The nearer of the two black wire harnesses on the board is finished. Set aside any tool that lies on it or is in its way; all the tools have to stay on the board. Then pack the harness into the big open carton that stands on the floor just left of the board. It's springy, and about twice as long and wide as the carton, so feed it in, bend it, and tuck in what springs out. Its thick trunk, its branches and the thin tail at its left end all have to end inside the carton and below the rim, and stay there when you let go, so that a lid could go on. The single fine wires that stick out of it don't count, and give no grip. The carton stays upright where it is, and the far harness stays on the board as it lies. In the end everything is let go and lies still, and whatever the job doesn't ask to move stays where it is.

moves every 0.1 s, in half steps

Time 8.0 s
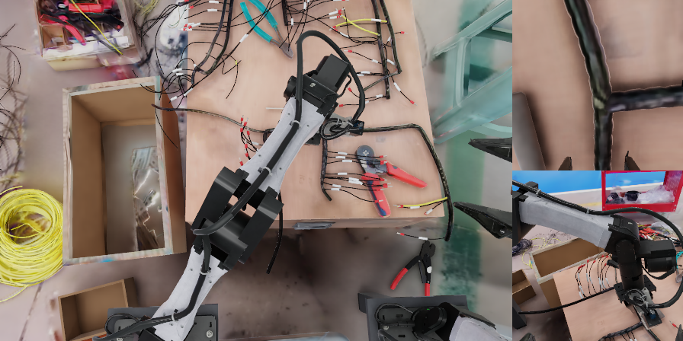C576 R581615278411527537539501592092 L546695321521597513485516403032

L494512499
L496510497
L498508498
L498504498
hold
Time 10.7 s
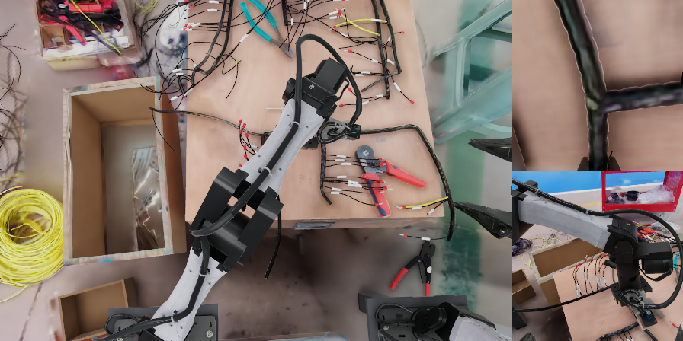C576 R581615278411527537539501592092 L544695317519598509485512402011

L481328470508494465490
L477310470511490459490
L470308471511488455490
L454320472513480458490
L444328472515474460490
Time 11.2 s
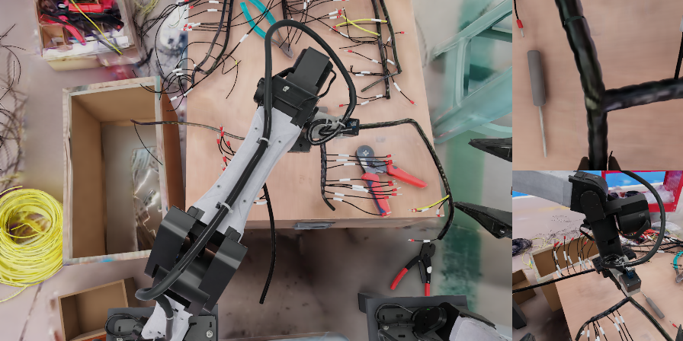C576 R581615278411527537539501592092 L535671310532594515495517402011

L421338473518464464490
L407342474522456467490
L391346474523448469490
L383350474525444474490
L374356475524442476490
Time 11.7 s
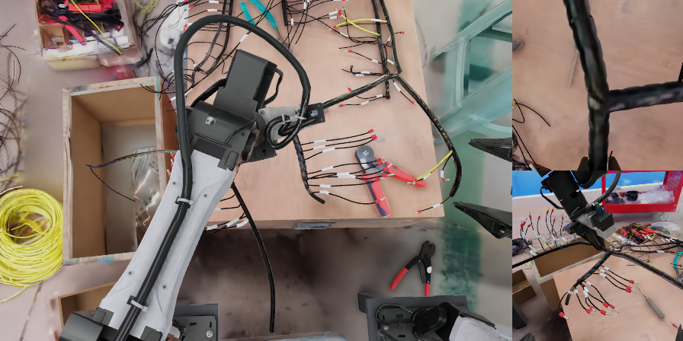C576 R581615278411527537539501592092 L514648305535586536527527408011

L370362476526440478490
L369368472524440480490
L367372468523440482490
L368378466524440488490
L368380466526442492490
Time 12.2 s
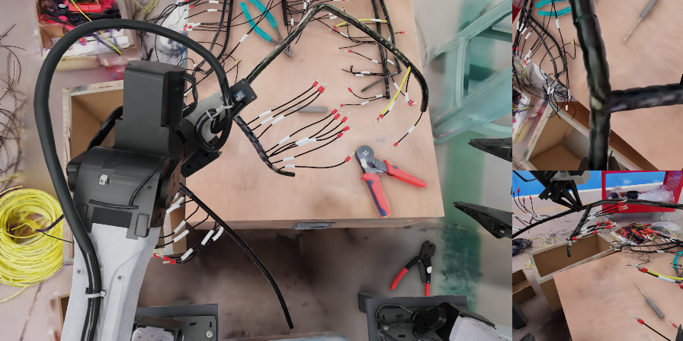C576 R581615278411527537539501592092 L490632301524580555559533426011

L366384466526444500490
L364378467527444507490
L362378463528446515490
L361384461529446523490
L357396456525448533490
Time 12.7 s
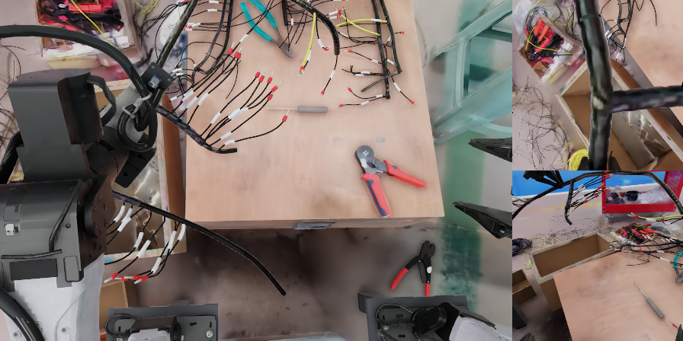C576 R581615278411527537539501592092 L460620295492578562579543456011

L356406452520448540490
L353414447515448547490
L353416445512450551490
L357420444507456554490
L363420447505460556490
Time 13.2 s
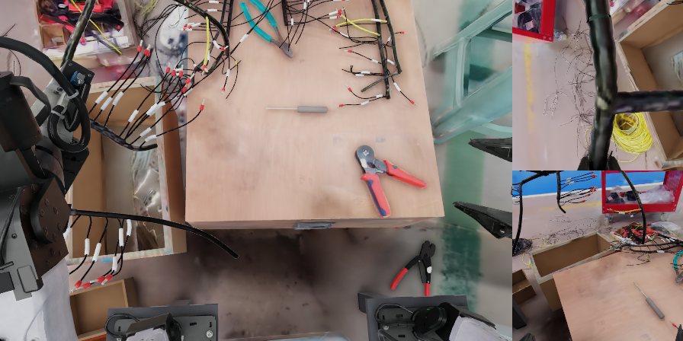C576 R581615278411527537539501592092 L433615289454572553574563478011

L375432449495466556490
L383446448487470553490
L394462452475476551490
L400476453468482547490
L408480454462484546490
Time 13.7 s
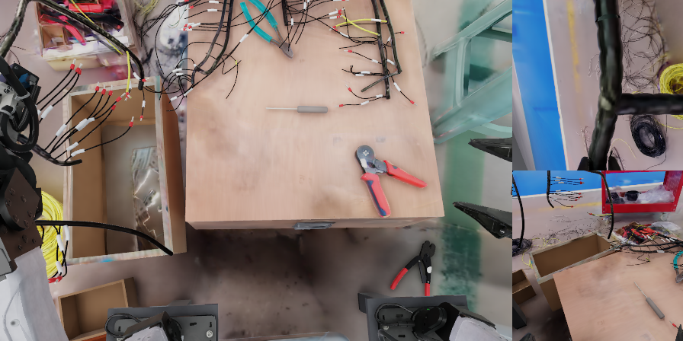C576 R581615278411527537539501592092 L412612284428560536555580478011

L411480453460486546490
L438474459472490534490
L463472464482492521490
L485466471494494513490
L489466478500494510490
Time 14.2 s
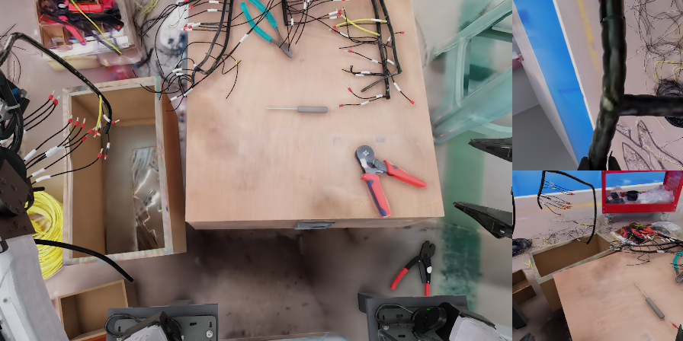C576 R581615278411527537539501592092 L403613281420554525545582465011

L489466478505494509490
L491466478505494509490
L491468480507494507490
L496470485507496507490
L500472490507498505490
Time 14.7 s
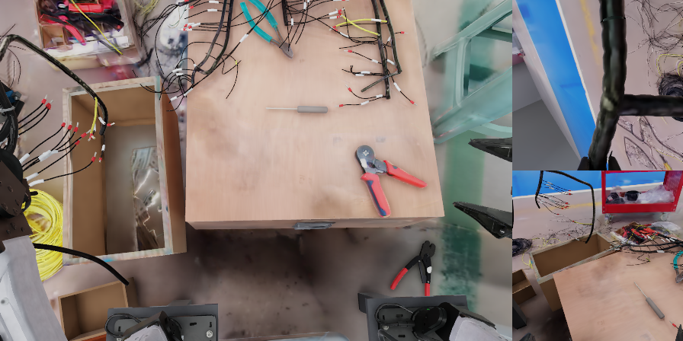C576 R581615278411527537539501592092 L402612279418553523544583465011

L501474492508498503490
L501480496506500503490
L500484498
L500490498
L500494500
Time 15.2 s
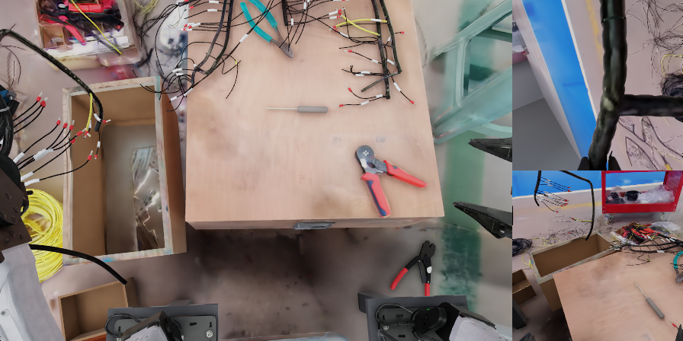C576 R581615278411527537539501592092 L402610278417551524542584467011

hold
hold
hold
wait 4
L496538510506500499490
L489574516512500500490
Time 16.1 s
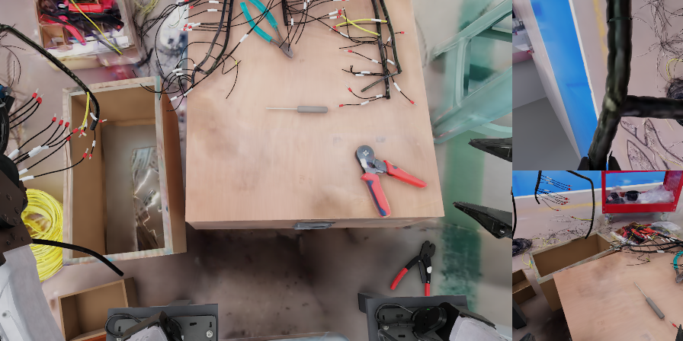C576 R581615278411527537539501592092 L401608279416548526540587471011

L489620518509500497490
L489650520501502492490
L487650530502502490490
L484640536504502490490
L481632539506502491490
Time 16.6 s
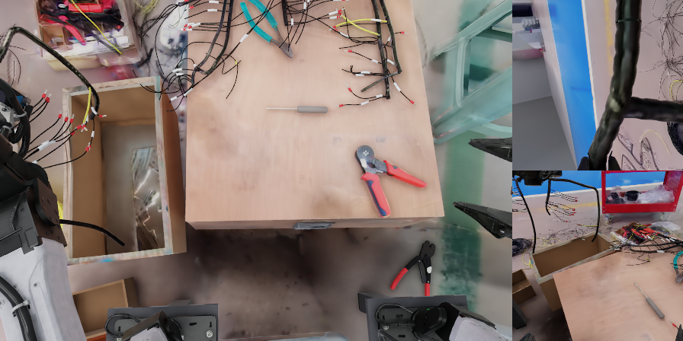C576 R581615278411527537539501592092 L396626286413539532535592484011

L479644541502502488490
L488656522500502486490
L497658506500502486490
L512656488501502484490
L522654479499502482490
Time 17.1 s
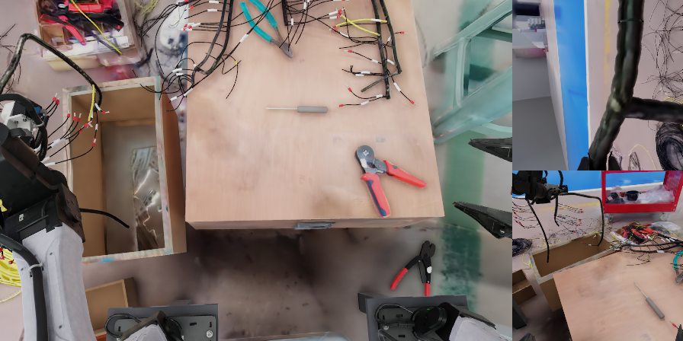C576 R581615278411527537539501592092 L393644289413536534535593491011

L536652476498500477490
L545650475498498473490
L555646477499496471490
L562642480501496472490
L568638481501496472490
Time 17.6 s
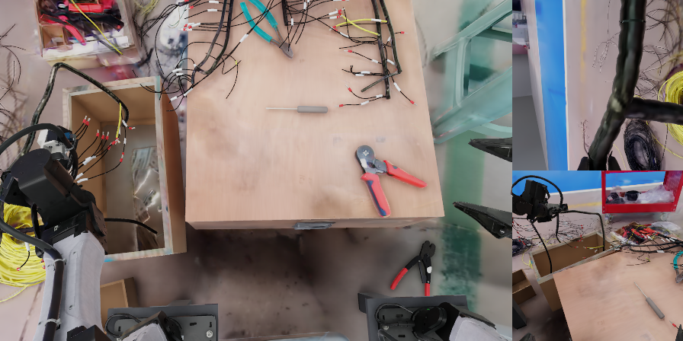C576 R581615278411527537539501592092 L400667285417545534546589494011

L567636475501492472490
L566636468501490472490
L565632464500488474490
L554610468498492477491
L543586471495496481491
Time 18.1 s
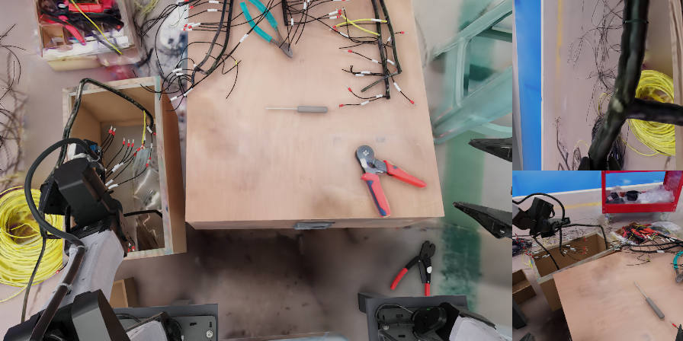C576 R581615278411527537539501592092 L408682282421552532555584500011

L530560477494498487491
L526550480494500489491
L526550480492500489491
L526550480491500490491
L521542483491502490491
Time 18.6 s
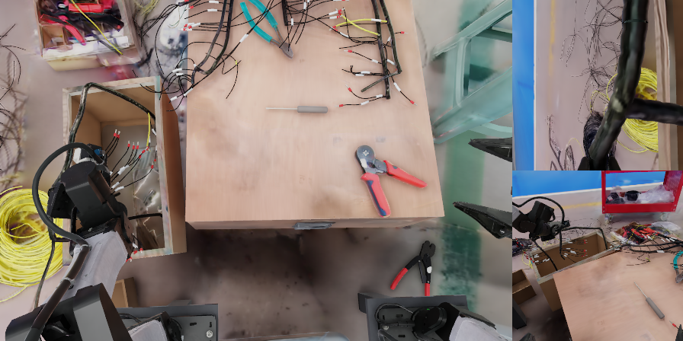C576 R581615278411527537539501592092 L410686281422554531557582501011

L514528488493502495491
L509516495494502497491
L507512497
L504508499
L502504498
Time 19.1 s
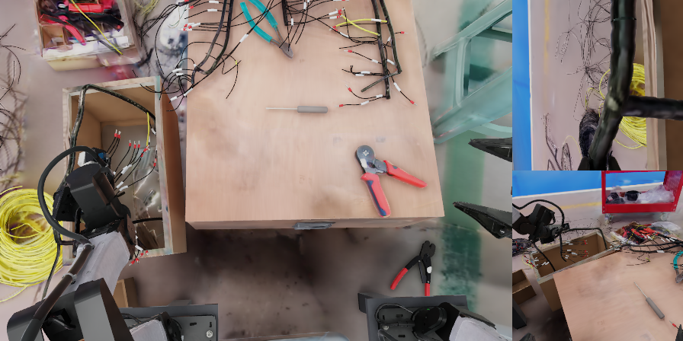C576 R581615278411527537539501592092 L411689280423556530559581500011

hold
hold
hold
hold
hold
L512526500499502494491
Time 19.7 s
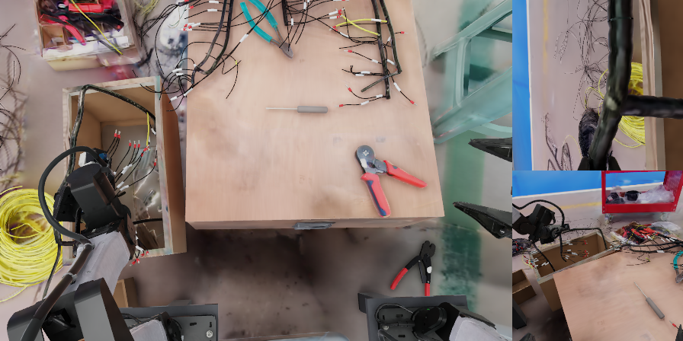C576 R581615278411527537539501592092 L412689279423557529559581499011

L524554500496502487491
L524552500498500488490
L528558503500500486491
L530564505503500482491
L526552504503500484491
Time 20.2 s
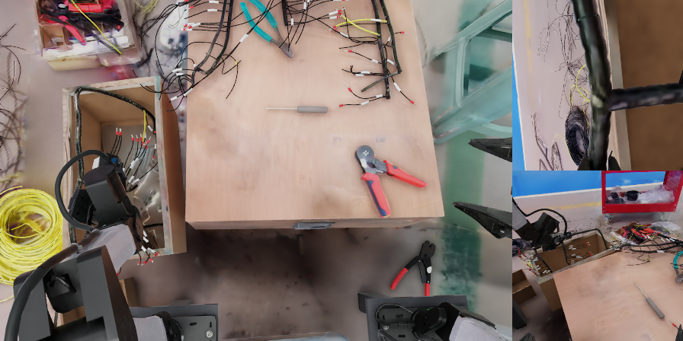C576 R581615278411527537539501592092 L416700278427563526564576495011

L526560502501500480491
L529570507502500478490
L531586509500502474491
L530588513499504469491
L526586516497502467491
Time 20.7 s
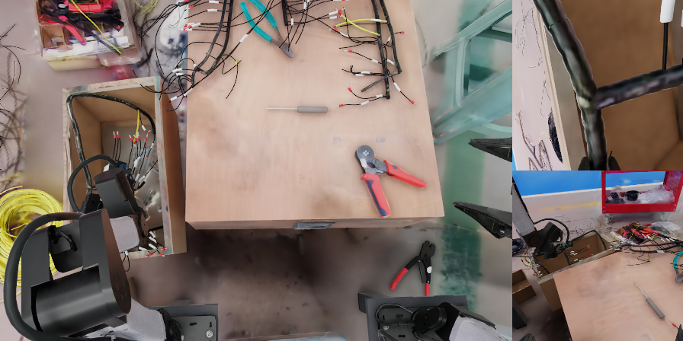C576 R581615278411527537539501592092 L418711277431569521569572491011

L532598517499498459491
L536608518500494451491
L538614514501492445491
L532612513501490447491
L527606509498490453491
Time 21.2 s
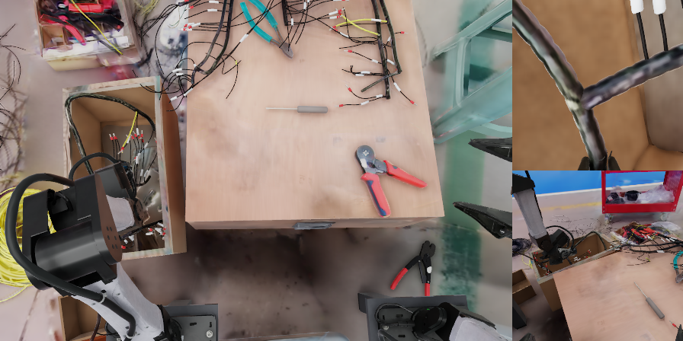C576 R581615278411527537539501592092 L418729279443581512580558489011

L520602503494494463491
L516598503495496469491
L510592500494498475491
L505586495495502481491
L501580492496506487491
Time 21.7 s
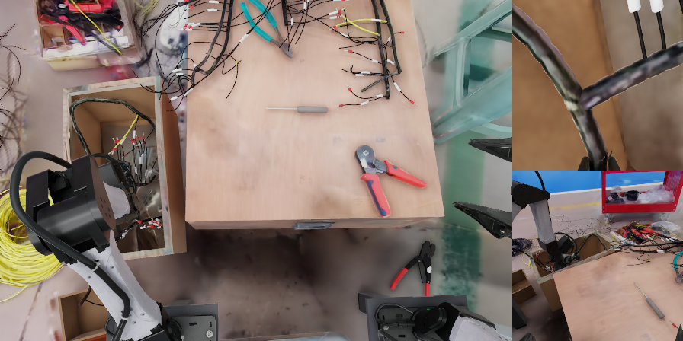C576 R581615278411527537539501592092 L417744282451586510586550490011

L500574488496510489491
L503556482493510491491
L503552482493514493491
L503550484495516493491
L505546483493516493491
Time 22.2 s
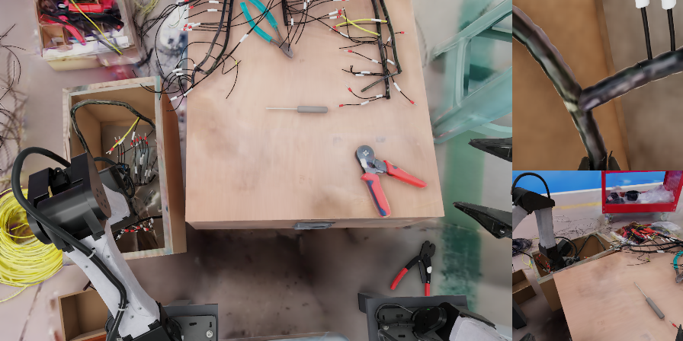C576 R581615278411527537539501592092 L413750283448584515584554489011

L507542483493518493491
L505540483493520495491
L503540482493522495491
L503538482492522497491
L503536482494522499491
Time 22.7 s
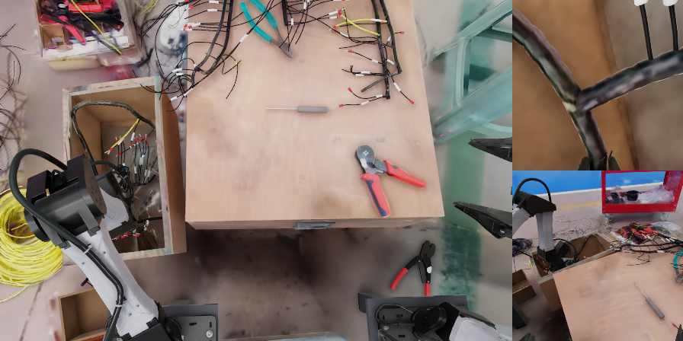C576 R581615278411527537539501592092 L411753284447582520582556486011

L503534480494522499491
L506530479492520497491
L510528479488516496491
L509526481489514494491
L509526481491512494491
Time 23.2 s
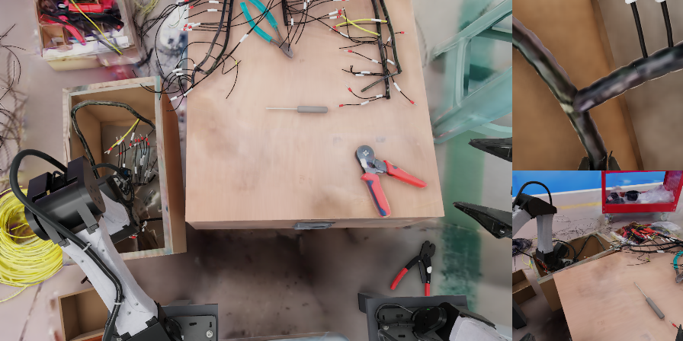C576 R581615278411527537539501592092 L410754284446580525579559482011

L509526481491510492491
L509526481491510492491
L509526481491510492491
L509526481491510492491
L509526481491508492491
L509526481491508492491
L509526481491508492491
L509526481491508492491
L509526481491508492491
L509526481491508492491
L509526481491508492526
L509526481491508492526
L507524483493508493518
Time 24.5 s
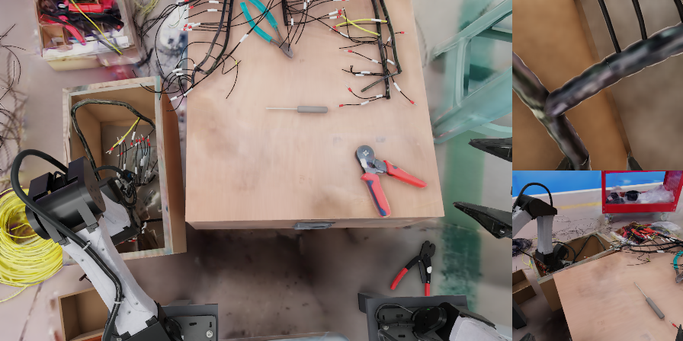C576 R581615278411527537539501592092 L412756283449582525579556477035

L497510491
L499508494
L501506496
L501504496
hold
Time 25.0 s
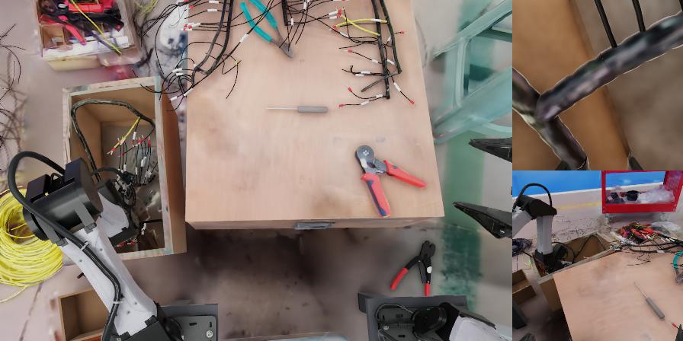C576 R581615278411527537539501592092 L411757282450583524579555475036

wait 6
L500484500
L500468502
L501444506
L497420516
L502400527502492500500
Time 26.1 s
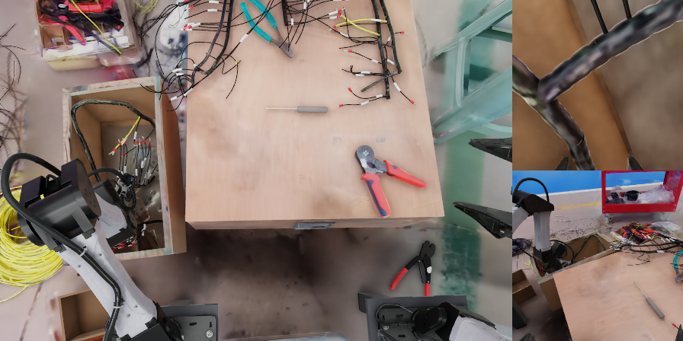C576 R581615278411527537539501592092 L413754279452585521581552473036

L504388537500486498500
L513368557499466494500
L523356569498452489500
L515338580504436490487
L506324584513428494487
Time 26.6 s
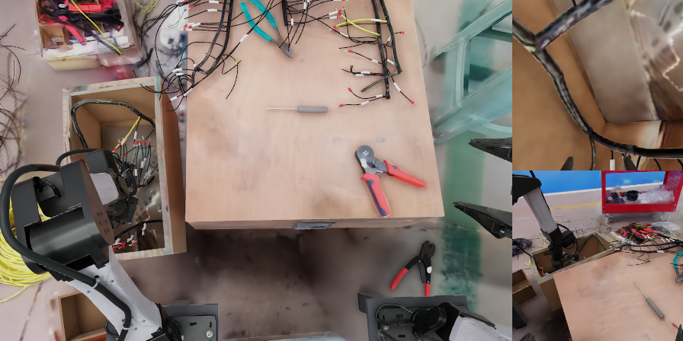C576 R581615278411527537539501592092 L424734276472595488595526481027

L496320570521422497477
L497322556523420496483
L483348528521414506488
L467372505520408515500
L448404471512400528500
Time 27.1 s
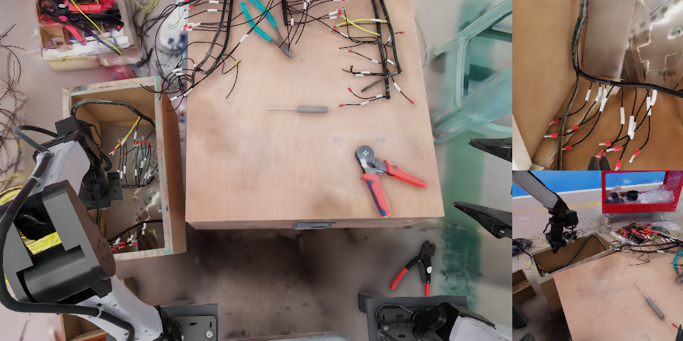C576 R581615278411527537539501592092 L427709275488595472594520529000

L435420451504396535500
L428426444501396543500
L423424439498396548500
L419424436495398552500
L418424434493398552500
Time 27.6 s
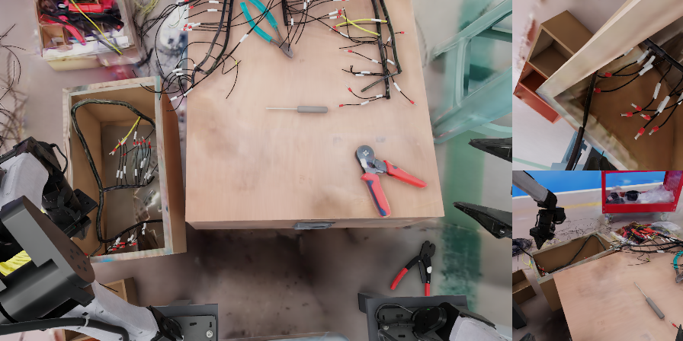C576 R581615278411527537539501592092 L420702259500590456559535573000

L416424431491400553500
L417428427487400553500
L434444457492432545500
L450460486498464538500
L465468502499488528500
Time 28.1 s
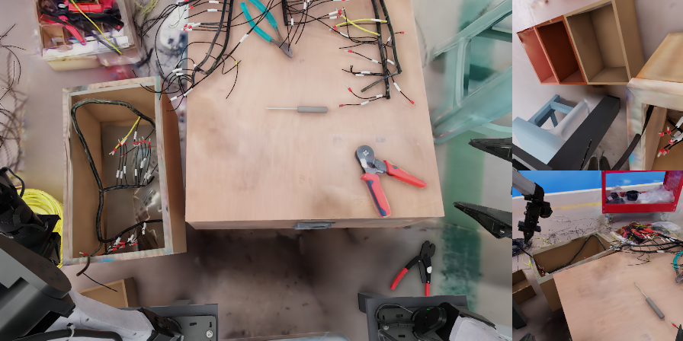C576 R581615278411527537539501592092 L411695246512586450506549587000

L468468507500496524500
L468468507500500522500
L468468507501500520500
L475472504501502516500
L483476503502502512500
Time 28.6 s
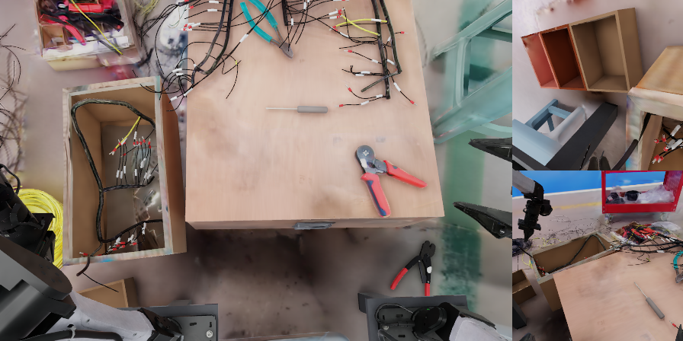C576 R581615278411527537539501592092 L408693246506587450501550587000

L489484502501502508500
L495492503
hold
hold
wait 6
L513526510493488503500
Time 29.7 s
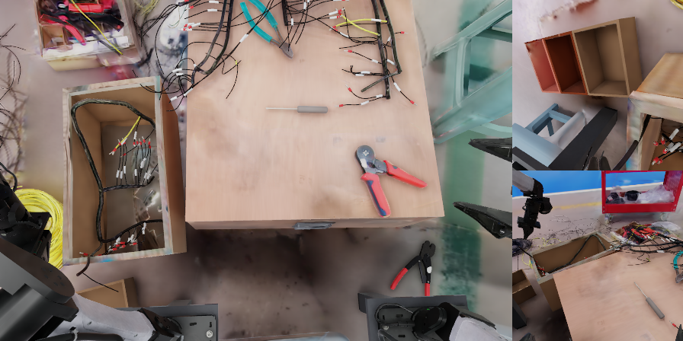C576 R581615278411527537539501592092 L407691247503587450499550587000

L525550520489476506500
L527556519487474506500
L531568511483472505500
L527564509487470506500
L525562510487472506500
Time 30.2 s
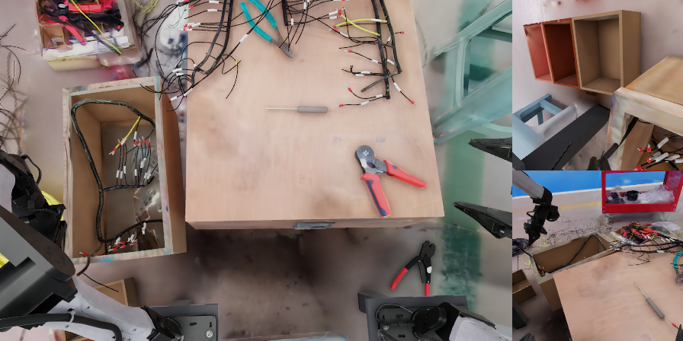C576 R581615278411527537539501592092 L412699250505583444486556581000

L521554510491476505500
L517550507493480505500
L516544503493482503500
L514542500494484501500
L514542498494486501500
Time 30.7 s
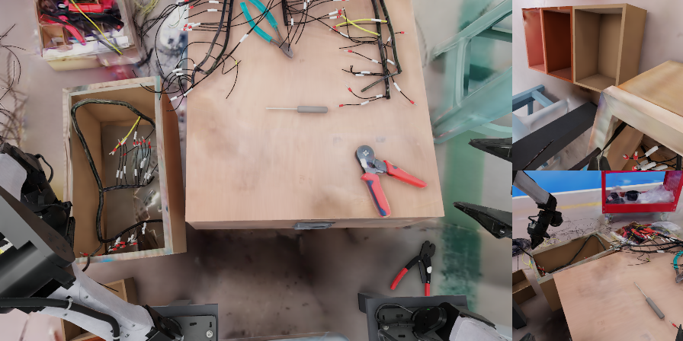C576 R581615278411527537539501592092 L414703251507581441476558578000

L512542498494488499500
L514540498494490499500
L514540498494490499500
L512534498496492497500
L513528496497494495500
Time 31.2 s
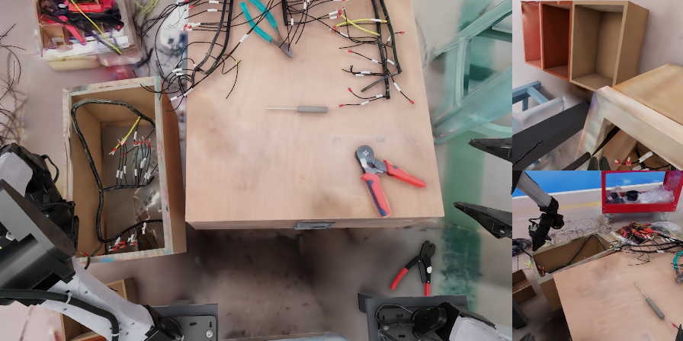C576 R581615278411527537539501592092 L414707252508580440470559575000

L511526496497496495500
L511524496497496495500
L509524495497496495500
L509524495497496495500
L509520495497498495500
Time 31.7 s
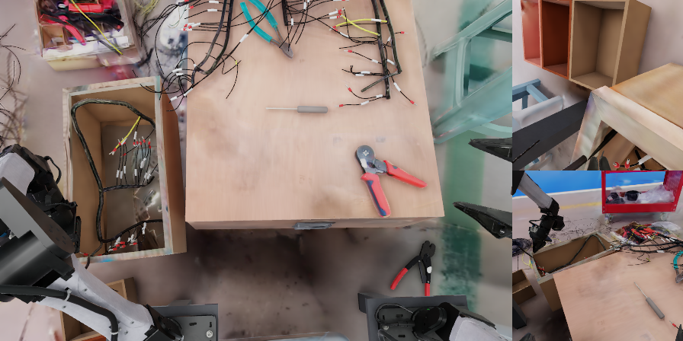C576 R581615278411527537539501592092 L415708252509579440470560574000

L507512497
L502506498
hold
hold
hold
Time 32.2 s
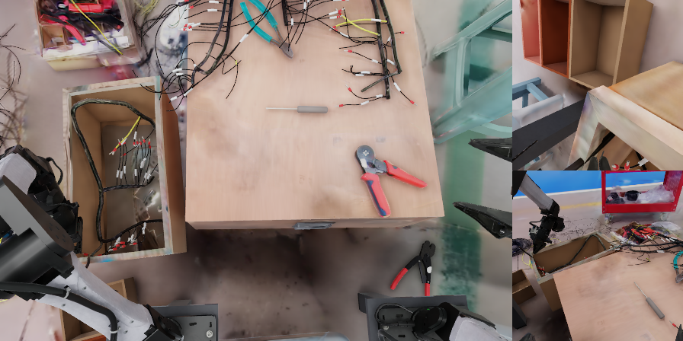C576 R581615278411527537539501592092 L416710251510579439470561574000

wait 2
L503518496500498500500
L505538495500496502500
L516544488
L528540480496496499500
L546526477494496497500
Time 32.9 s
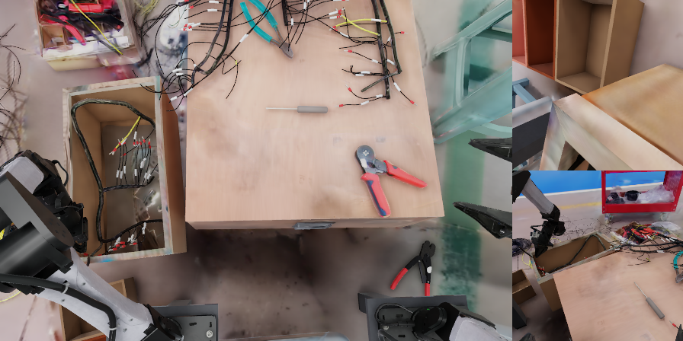C576 R581615278411527537539501592092 L416717252509580441467558574000

L558516479495498495500
L573508486495498493500
L582500493495498491500
L587496500497496491500
L586494506499494492500
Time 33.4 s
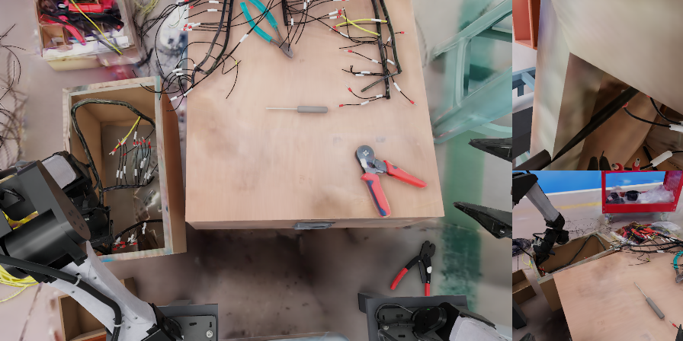C576 R581615278411527537539501592092 L431720251512577437472563572000

L584494506501494492500
L582496507504496490500
L576504506504500487500
L570512507507506483500
L560526504508512479500
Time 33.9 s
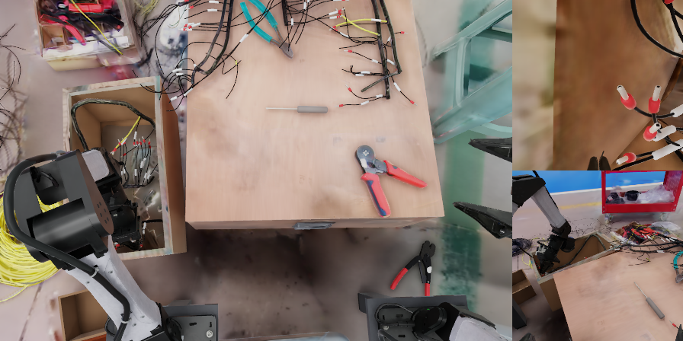C576 R581615278411527537539501592092 L445723254515578439478563575000

L558538495504518474500
L549548488500518474500
L544552481498518473500
L529556483499514480500
L521558483499510484500
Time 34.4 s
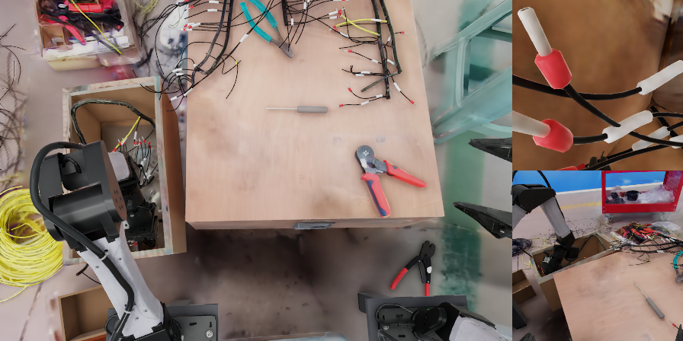C576 R581615278411527537539501592092 L452733255518579441491561579000

L513562480496508489500
L510564479493506493500
L508560475491504494500
L507554471491504494500
L506544464489504494500
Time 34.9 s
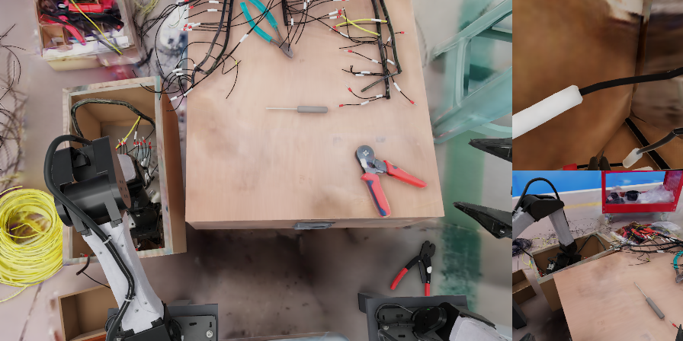C576 R581615278411527537539501592092 L453746258519580443494559580000

L506530463489504494500
L507526461488504496500
L507526459488506496500
L507528459488504496500
L509524461489504494500
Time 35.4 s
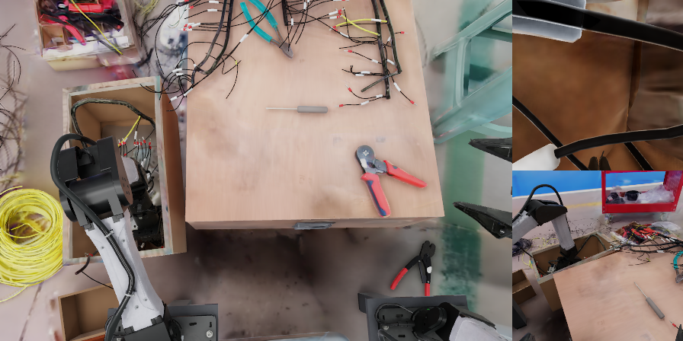C576 R581615278411527537539501592092 L452752256517579441495560580000

L507518473493502495500
L508516479495502493500
L508518479495502493500
L508514479495500493500
L510510479495500493500
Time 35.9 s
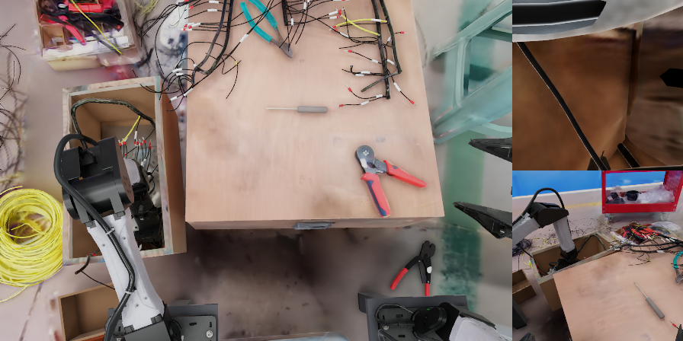C576 R581615278411527537539501592092 L452755255517578440495561579000

L510506479495500493500
L510504479495500493500
L510504479495500493500
L510504479495500493500
L510502479495500495500
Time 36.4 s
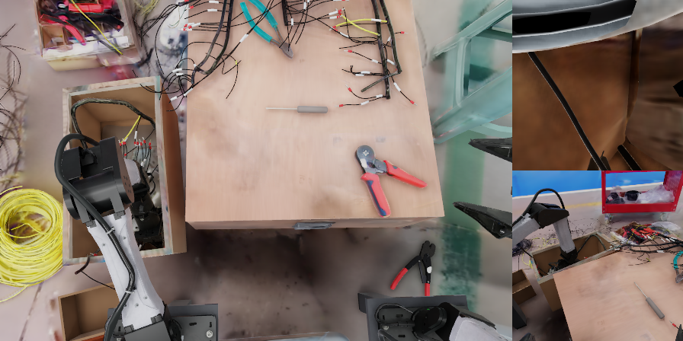C576 R581615278411527537539501592092 L452756255517578440496561579000

L507500481495500495500
L507500483495500495500
L507498485
L506498487
L506498491
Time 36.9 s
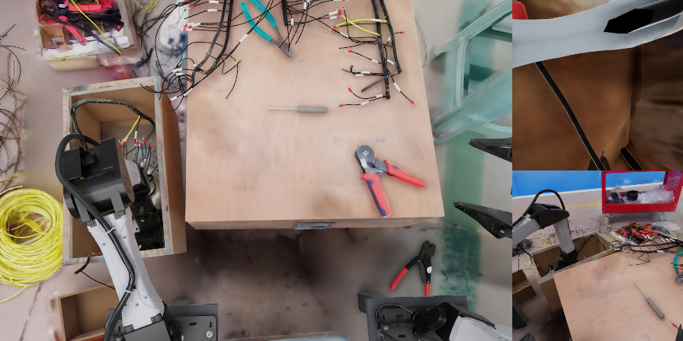C576 R581615278411527537539501592092 L452756254517578439497562578000

L505498495
L505498497
L505498497
L503498496
L503498496
L503498496
L505498497
L505498497
L503498496
L503498496
L503498496
L499490520500498500514
L493482541500498500513
L486470562506500499520
L477456579512504502512
L467426592526512504511
